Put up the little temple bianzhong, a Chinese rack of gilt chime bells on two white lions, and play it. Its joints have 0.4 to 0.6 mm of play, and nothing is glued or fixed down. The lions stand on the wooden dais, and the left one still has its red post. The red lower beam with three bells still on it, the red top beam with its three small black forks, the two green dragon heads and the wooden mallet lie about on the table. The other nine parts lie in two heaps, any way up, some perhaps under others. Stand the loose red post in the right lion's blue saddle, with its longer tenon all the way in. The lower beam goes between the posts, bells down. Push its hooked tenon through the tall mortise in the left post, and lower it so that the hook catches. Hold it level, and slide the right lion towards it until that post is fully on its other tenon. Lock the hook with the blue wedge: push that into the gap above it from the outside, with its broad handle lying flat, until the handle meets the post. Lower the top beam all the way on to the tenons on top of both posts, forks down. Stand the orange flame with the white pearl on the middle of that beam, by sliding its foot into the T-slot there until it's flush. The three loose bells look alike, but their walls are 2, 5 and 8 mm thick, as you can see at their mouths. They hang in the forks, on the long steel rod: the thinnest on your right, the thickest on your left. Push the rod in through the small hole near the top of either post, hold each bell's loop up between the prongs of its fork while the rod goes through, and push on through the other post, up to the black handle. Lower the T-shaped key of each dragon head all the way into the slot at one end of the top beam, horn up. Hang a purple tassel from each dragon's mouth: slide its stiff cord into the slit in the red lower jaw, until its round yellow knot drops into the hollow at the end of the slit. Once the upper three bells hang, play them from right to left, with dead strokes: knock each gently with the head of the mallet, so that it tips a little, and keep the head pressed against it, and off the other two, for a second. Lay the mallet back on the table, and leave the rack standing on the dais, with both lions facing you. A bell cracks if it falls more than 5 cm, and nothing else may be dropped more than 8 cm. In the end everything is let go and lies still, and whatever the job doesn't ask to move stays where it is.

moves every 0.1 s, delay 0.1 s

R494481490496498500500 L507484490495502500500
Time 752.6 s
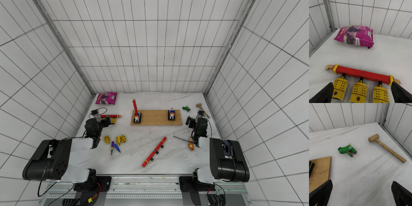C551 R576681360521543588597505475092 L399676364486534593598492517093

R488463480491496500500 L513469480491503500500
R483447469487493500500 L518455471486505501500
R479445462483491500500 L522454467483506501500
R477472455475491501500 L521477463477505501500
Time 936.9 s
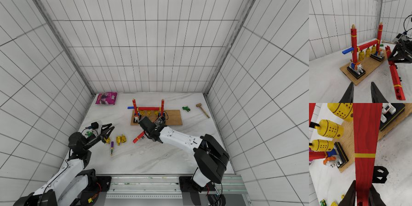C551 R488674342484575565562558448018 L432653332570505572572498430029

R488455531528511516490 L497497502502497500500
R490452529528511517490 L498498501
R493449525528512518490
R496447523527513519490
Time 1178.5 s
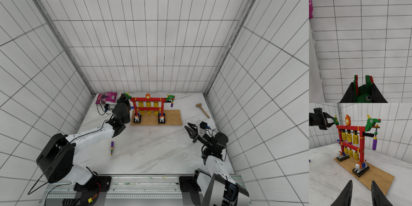C551 R547653332434503575575501566030 L446629374479499598502400500028

L501504498
L501504499
L501504499
L501505499
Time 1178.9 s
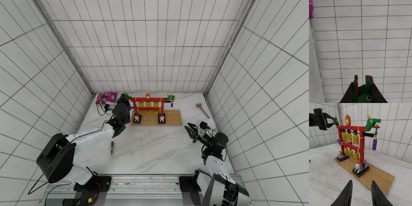C551 R547653332434503575575501566030 L446629374479499598501400499028

L501505499
L501505499
L502505499
L502505499
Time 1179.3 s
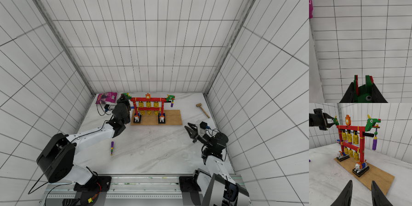C551 R547653332434503575575501566030 L446629374479499598501400499028

L501505499
L500505500
L500505500
L500504500
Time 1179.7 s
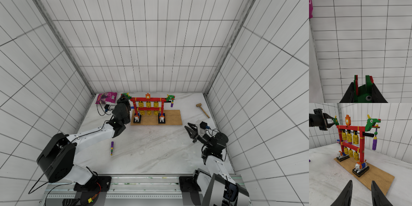C551 R547653332434503575575501566030 L446630374479499598501400499028

L501504500
L500503500
L500503500
L500503500
L500502500
L500502500
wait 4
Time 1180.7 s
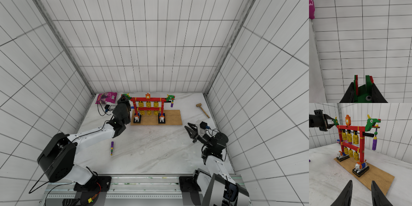C551 R547653332434503575575501566030 L446631374479500598502400500028

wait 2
L499500500
L497502501
L497504501
L498506501500500499490
L500506501
L500505501499500499490
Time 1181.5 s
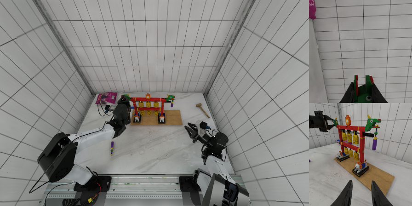C551 R547653332434503575575501566030 L446632374479500598503400501028

L500505501
L500505501
L500504501
L499504501
L500504501
L500504501
L500504501
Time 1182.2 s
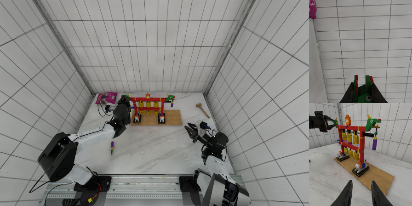C551 R547653332434503575575501566030 L446632374479500598502400501028

L500503500
L500502500
hold
L500502500
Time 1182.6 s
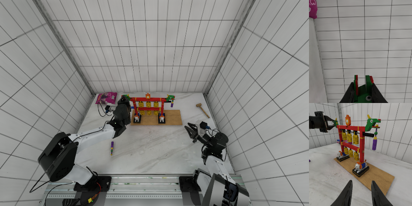C551 R547653332434503575575501566030 L446632374479501598501400501028

L500502500
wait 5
L501500499
L502499499
L502499499
L502499499
L502499499500501500515
L502499499500501500515
L501499500500500500512
L501492500502500498500
